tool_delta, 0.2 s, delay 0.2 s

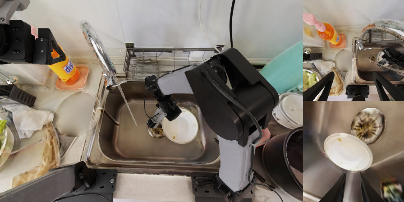R 89 604 214, 28 96 -6, -57 22 79, 33. L -264 230 232, 3 88 47, 100 -2 -2, 92. Camera 750, -1 90 44, 100 1 0

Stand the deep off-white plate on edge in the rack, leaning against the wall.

R514534514513491469499
